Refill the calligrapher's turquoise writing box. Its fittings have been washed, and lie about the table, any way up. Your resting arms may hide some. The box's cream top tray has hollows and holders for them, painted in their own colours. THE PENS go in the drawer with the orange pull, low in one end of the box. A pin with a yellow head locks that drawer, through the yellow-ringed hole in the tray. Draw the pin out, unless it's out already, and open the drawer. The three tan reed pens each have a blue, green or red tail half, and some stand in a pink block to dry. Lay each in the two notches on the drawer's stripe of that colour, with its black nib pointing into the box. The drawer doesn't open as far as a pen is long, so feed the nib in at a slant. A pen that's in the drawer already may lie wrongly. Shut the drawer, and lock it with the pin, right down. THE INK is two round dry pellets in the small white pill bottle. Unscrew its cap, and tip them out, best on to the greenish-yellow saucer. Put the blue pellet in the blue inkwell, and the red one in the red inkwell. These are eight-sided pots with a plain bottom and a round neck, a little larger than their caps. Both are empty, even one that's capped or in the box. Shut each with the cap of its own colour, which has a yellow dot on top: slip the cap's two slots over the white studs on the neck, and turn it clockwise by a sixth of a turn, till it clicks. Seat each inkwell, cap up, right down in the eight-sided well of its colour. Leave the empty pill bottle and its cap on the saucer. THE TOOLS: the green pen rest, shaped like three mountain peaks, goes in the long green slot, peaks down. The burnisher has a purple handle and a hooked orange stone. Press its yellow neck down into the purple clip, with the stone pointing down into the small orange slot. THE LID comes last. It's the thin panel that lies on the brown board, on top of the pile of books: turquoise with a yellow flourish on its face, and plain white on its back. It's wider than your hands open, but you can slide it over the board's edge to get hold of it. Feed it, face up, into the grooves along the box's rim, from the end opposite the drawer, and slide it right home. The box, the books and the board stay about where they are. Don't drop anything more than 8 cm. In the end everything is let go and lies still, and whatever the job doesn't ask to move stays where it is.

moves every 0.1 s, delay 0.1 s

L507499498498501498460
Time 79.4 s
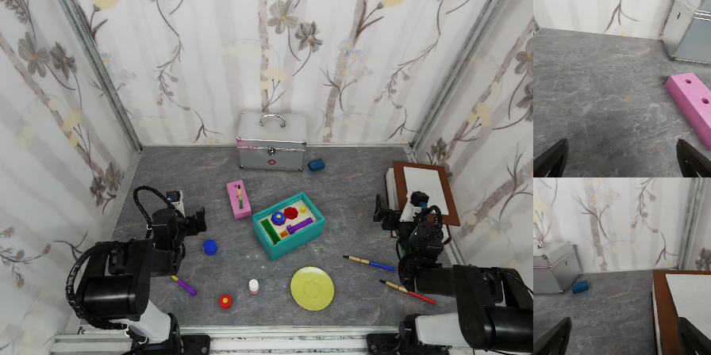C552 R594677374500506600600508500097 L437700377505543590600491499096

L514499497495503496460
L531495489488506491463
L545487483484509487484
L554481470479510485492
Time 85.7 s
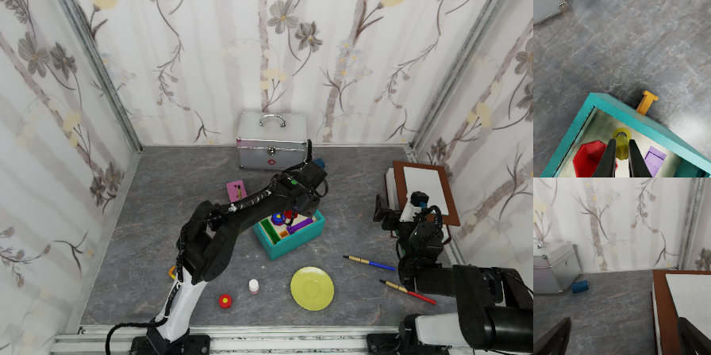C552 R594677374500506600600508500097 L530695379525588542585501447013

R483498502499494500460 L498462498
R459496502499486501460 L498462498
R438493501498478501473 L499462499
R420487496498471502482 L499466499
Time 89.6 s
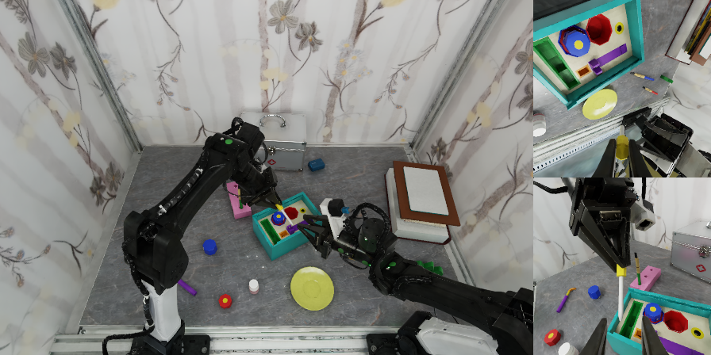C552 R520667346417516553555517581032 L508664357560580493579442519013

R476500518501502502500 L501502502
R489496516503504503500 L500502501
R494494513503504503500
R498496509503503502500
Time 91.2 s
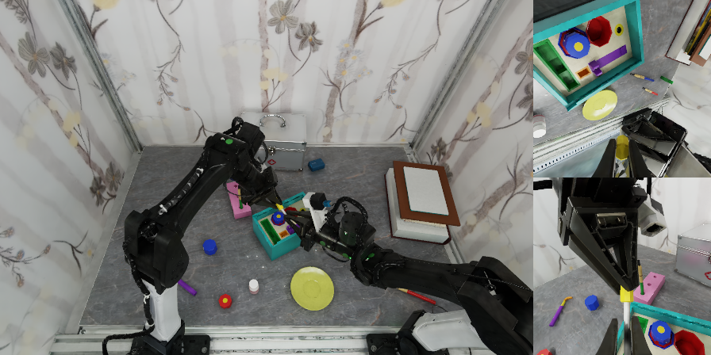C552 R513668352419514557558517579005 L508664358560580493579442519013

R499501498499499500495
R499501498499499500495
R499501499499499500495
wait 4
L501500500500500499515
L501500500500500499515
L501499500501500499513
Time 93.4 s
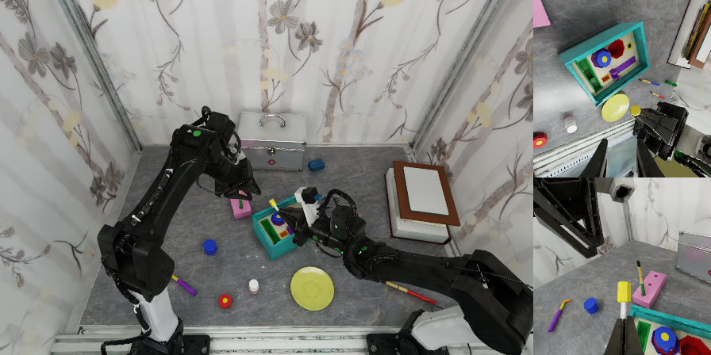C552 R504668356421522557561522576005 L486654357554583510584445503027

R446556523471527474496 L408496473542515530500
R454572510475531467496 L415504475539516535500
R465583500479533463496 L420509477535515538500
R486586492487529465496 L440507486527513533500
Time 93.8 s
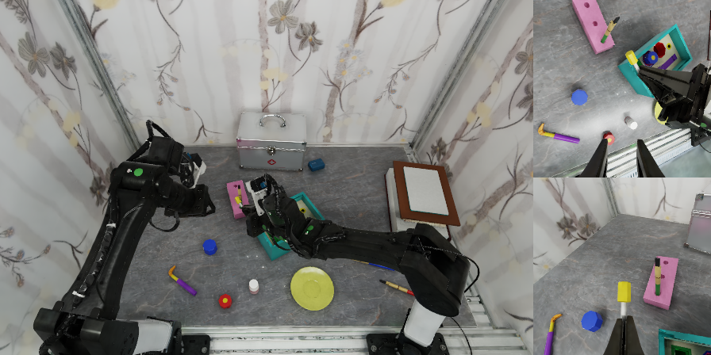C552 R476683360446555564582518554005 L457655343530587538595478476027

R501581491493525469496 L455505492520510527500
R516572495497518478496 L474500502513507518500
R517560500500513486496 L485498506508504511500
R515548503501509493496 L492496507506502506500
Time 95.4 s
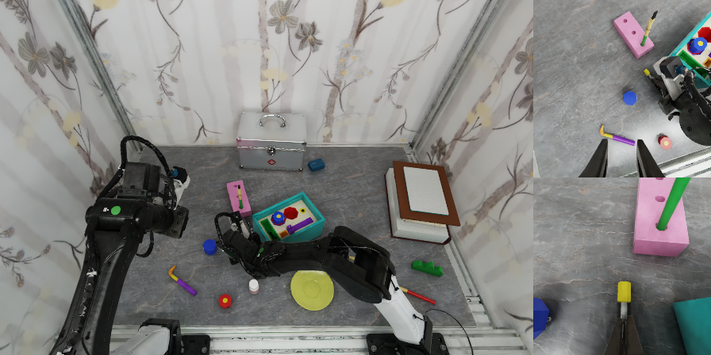C552 R478716358474568569593499537005 L448656342516586549594501467027

hold
R499498500
R499498500
R499498500
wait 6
R499502500501499501496
R499505500
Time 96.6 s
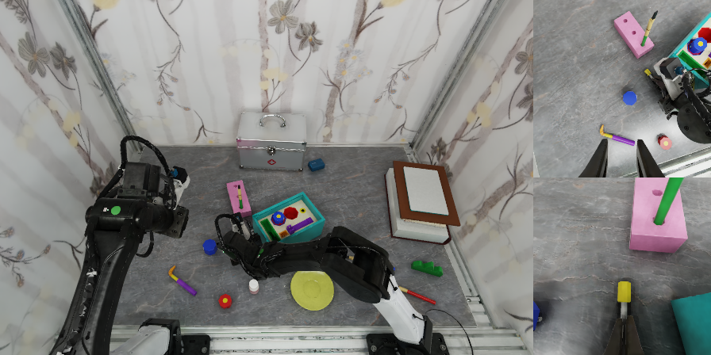C552 R478716359474567569593499536005 L448656342516586549595501467027

R499508499
R500508499501498500496
R500508499
R501508498
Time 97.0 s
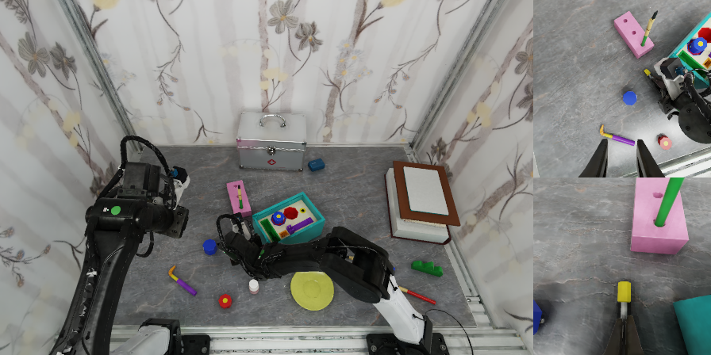C552 R478717359473566570593500536005 L448656342516586549595501467027

R500507499
R500506499
R501507498
R501507498
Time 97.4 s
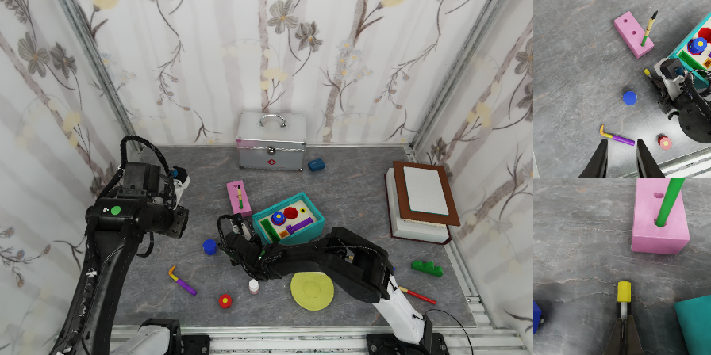C552 R478717359472566570593500537005 L448656342516586549595501467027

R501505498
R501504499
R501504498
R501504498
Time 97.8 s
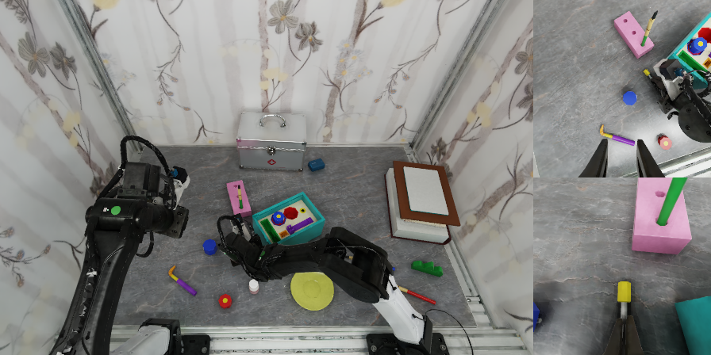C552 R478717359472565570593499538005 L448656342516586549595501467027

R501504498
R501504498
R501504498
R501504498
R501503498
R501504498
R501503499
R501502499
R501500499
R501500499499500499522
R501500498499500499522
R501500499499500500517
R502498500
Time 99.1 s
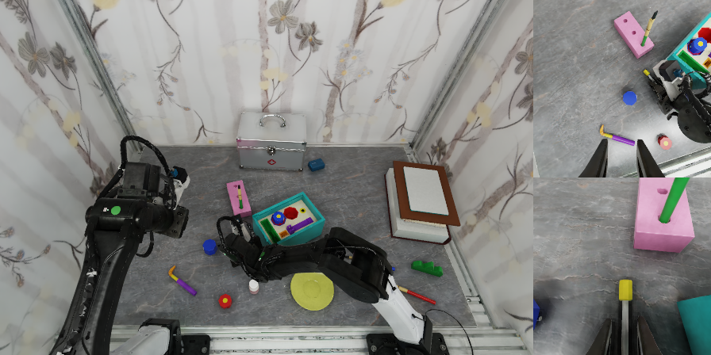C552 R478718358472566570592499538025 L448656342516586549595501467027

R502498501
R502498501
R503497498
R504496495
R506489487
R510482480
R512470474
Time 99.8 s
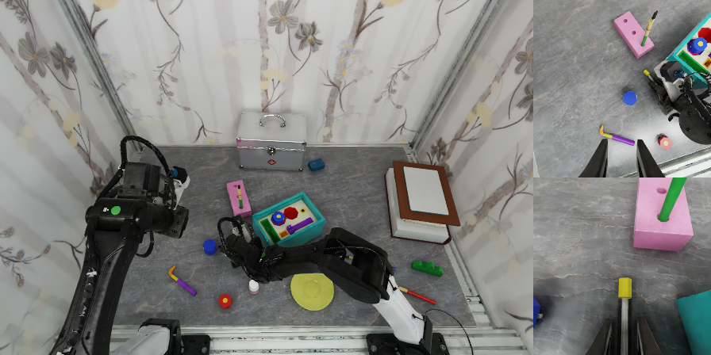C552 R480718354473567569592498539025 L448656342516586549595501467027

R511459473
R507443479501502502500
R503429486503503505500
R502417498503505507524
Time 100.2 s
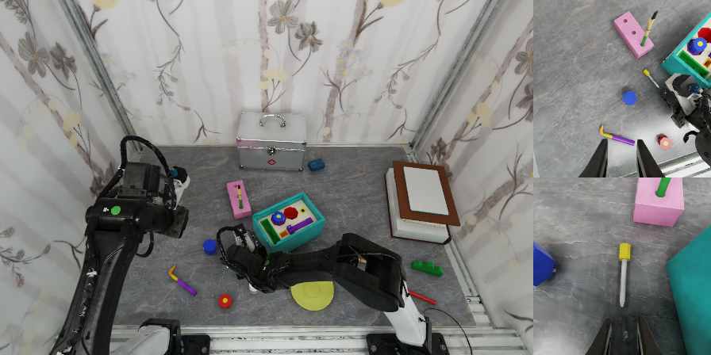C552 R483712346474571566591495541025 L448656342516586549595501467027

R502410507503506507524
R511419527496513508514
R522431542490519508500
R543456559481529509500
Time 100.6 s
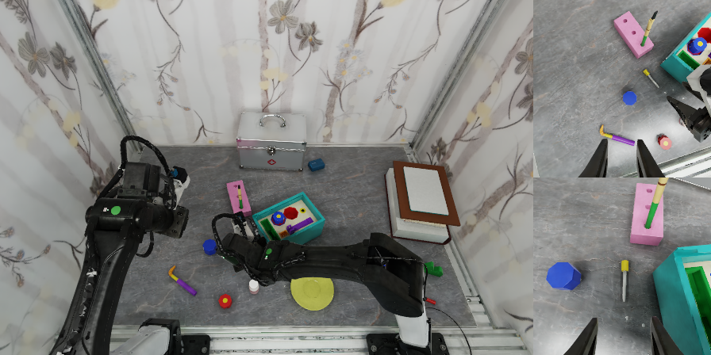C552 R484693350476573564594501534049 L448656342516586549595501467027

R558476565474535509500
R569494558468539510500
R572505547464541511500
R576505532463543513500
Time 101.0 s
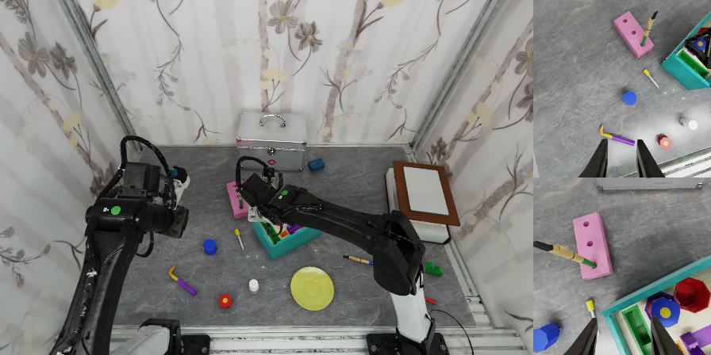C552 R507689376493589546598515486049 L448656342516586549595501467027

R575497524464544514500
R574490514466546516500
R572486508467546516500
R565494498469543514500
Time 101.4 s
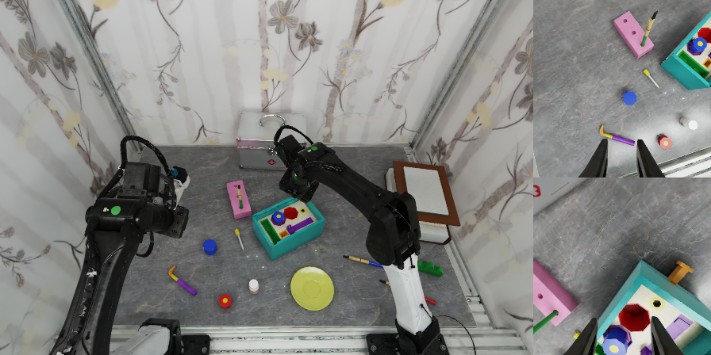C552 R529689387494598521580517442049 L448656342516586549595501467027

R556501492470540512500
R537520486475529508500
R520535486481520505500
R505539488489510503500
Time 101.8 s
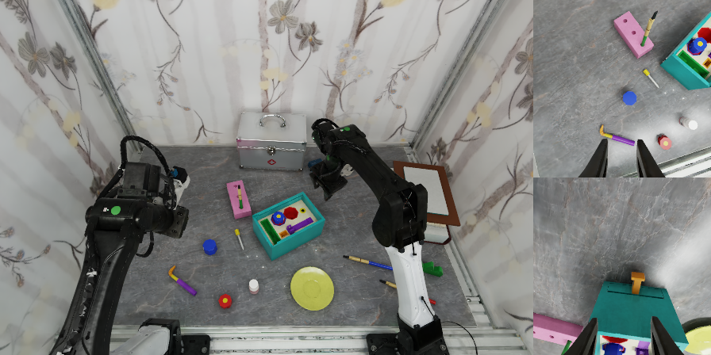C552 R546695386490599497553502415049 L448656342516586549595501467027

R498539494495505502500
R497525504501503502500
R496513510504502502500
R497502511506502502500
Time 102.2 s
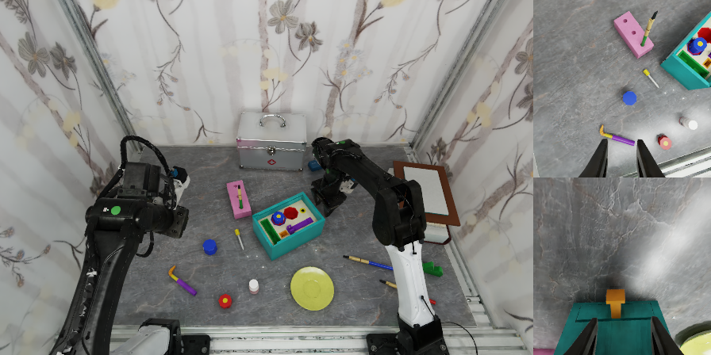C552 R546708382489599488550495413049 L448656342516586549595501467027

R498497509505501501500
R499495506504501501500
R499492507504501501500
R499492506503501501500
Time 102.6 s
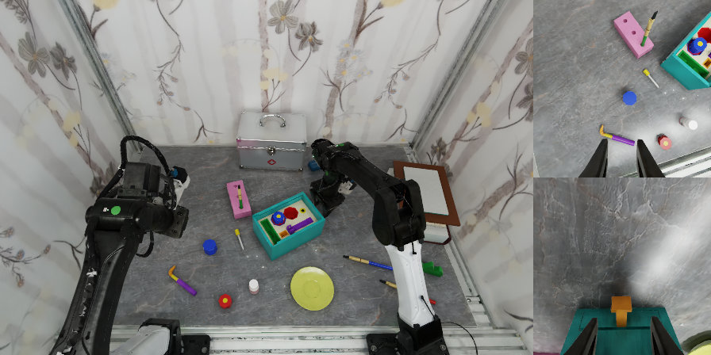C552 R546709383489599490549497413049 L448656342516586549595501467027

R500491505
R500492504
R500492504
R500492504
R500492504
R500493503
R500494502
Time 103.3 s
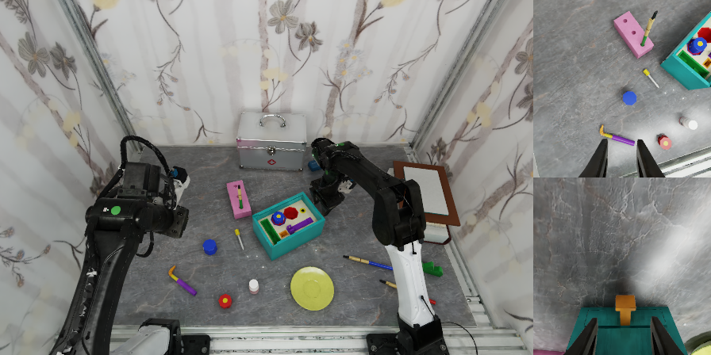C552 R545708384488599491549498413049 L448656342516586549595501467027

R500495500
R500496500
R500497499
R500497499
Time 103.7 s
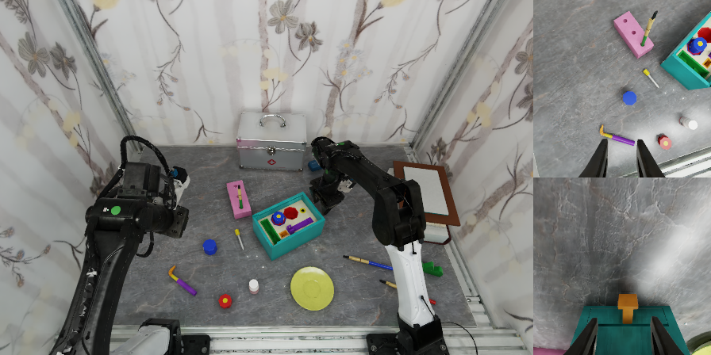C552 R545708385488599492549499413049 L448656342516586549595501467027

R500497499
R501497499
R501498499
hold
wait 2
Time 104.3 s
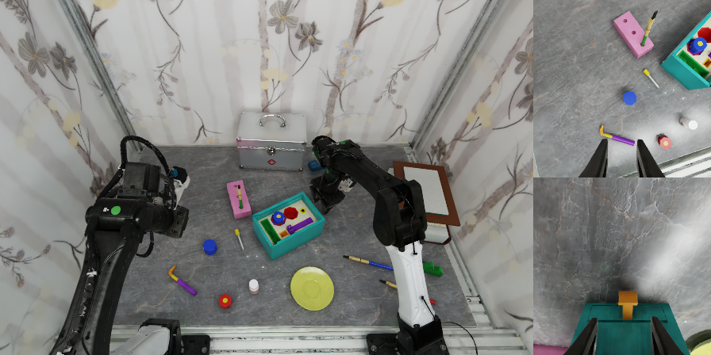C552 R545707385488599493549500413049 L448656342516586549595501467027

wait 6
R501509500501500499500
R502516500
R501523499
R499525500501499500500
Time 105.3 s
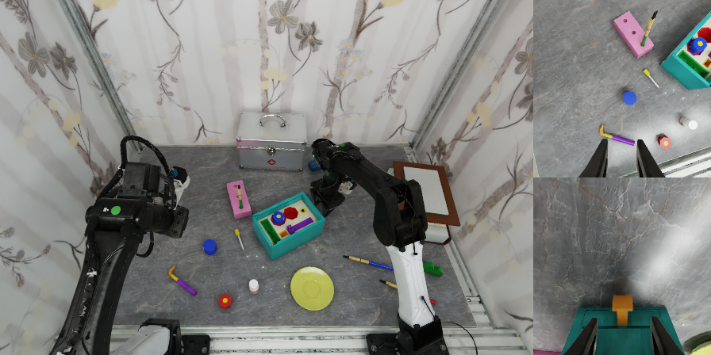C552 R546712382489599490549496413049 L448656342516586549595501467027

R498520504
R497515507504500500500
R497510508503500500500
R498509505
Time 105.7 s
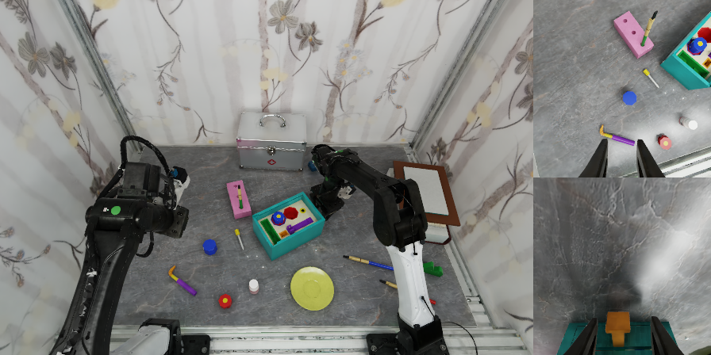C552 R546715382488599491549498413049 L448656342516586549595501467027

R498506505
R498507505
R499506504
R498506504
R499506504
R499506503
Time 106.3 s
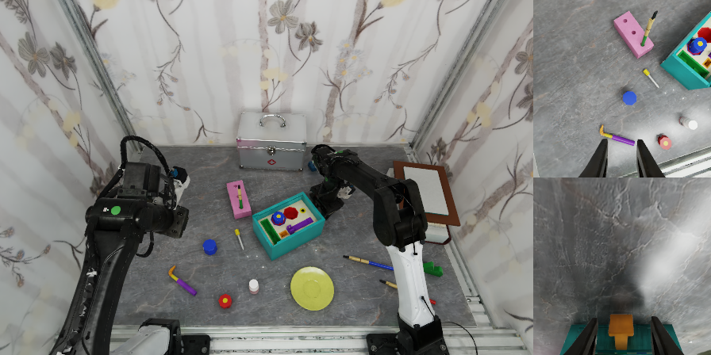C552 R546715383488599492549499413049 L448656342516586549595501467027

R500506502
R500506500
R500505500
R500503500
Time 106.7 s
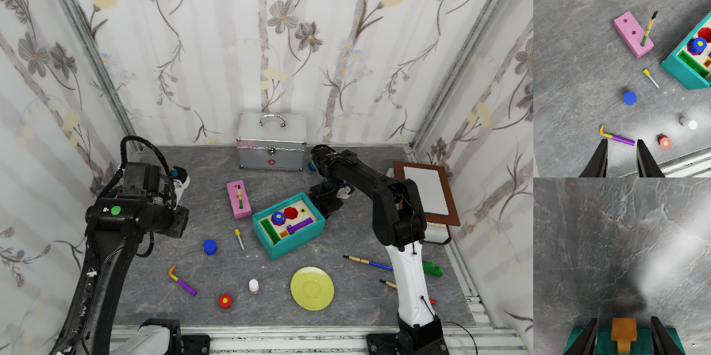C552 R546716384488599492549499413049 L448656342516586549595501467027

hold
hold
R500499500500500500460
R500499500500500500460
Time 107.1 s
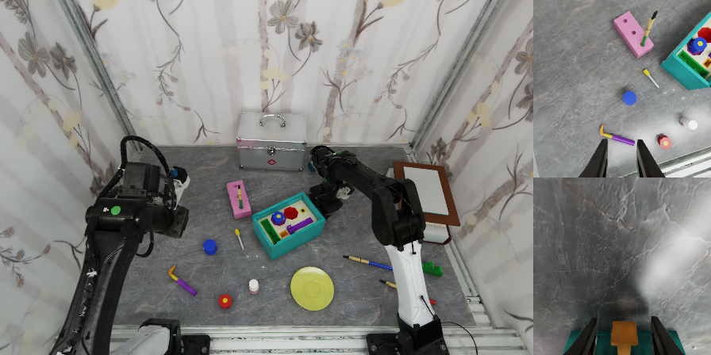C552 R546716384489599492549499413032 L448656342516586549595501467027

R500499500500500500468
R500499500500500501478
R500500500500500501478
R500499500500500501478
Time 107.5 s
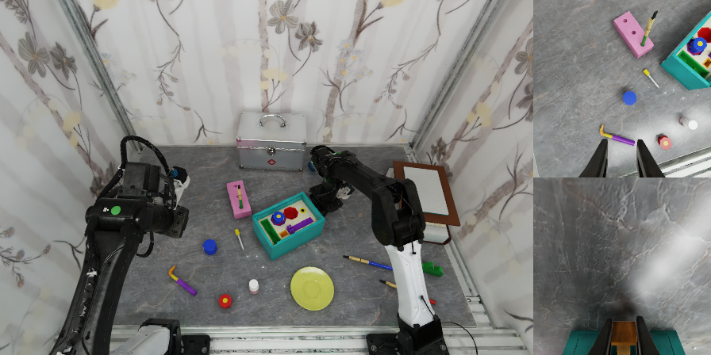C552 R546716384489599492549499413023 L448656342516586549595501467027

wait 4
R502500501
R505500503
R506500504
R507500505
R517500510
R526500514
R533500518
R535500519
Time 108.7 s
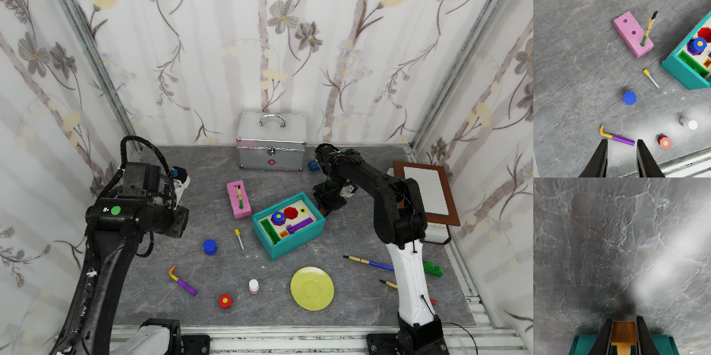C552 R552716387489599492549499413023 L448656342516586549595501467027

R534500518
R531500515
R522500511
R518500509
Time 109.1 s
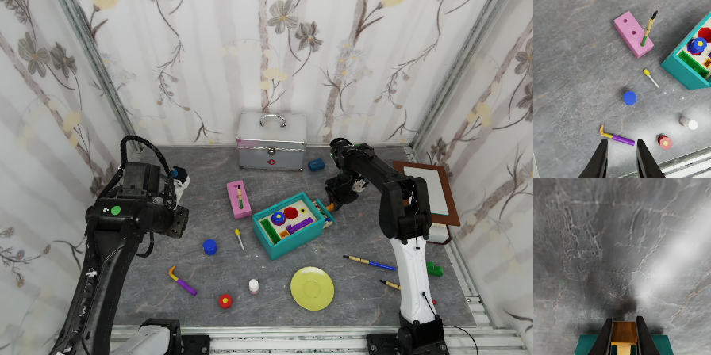C552 R562716393488599493549499413023 L448656342516586549595501467027

R516500509
R516500509
R514501508
R512501506
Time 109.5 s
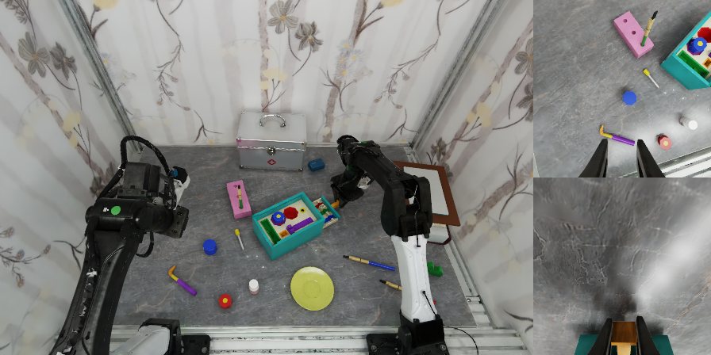C552 R566716395488599493549499413023 L448656342516586549595501467027

R507501503
R507500503
R508500504
R510500505
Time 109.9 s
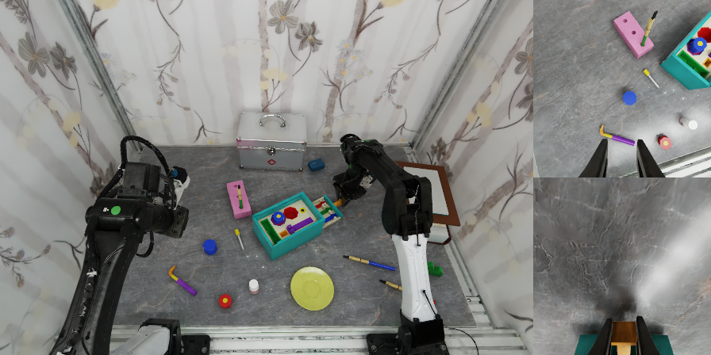C552 R567716396488599492549499413023 L448656342516586549595501467027

R510500504
R507500502
R505500501
R504500501
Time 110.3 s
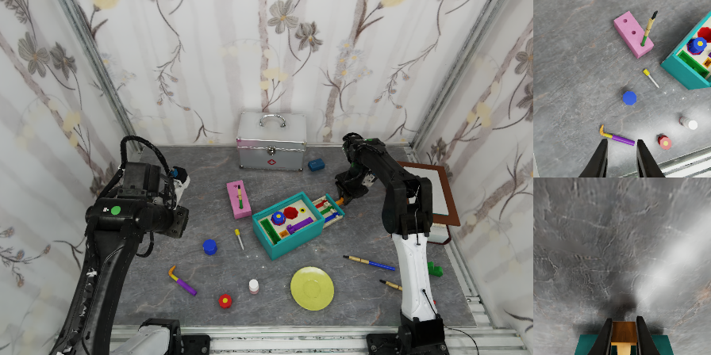C552 R569716397488599492549499413023 L448656342516586549595501467027

R504500501
R504500500
R503500500
R503500500
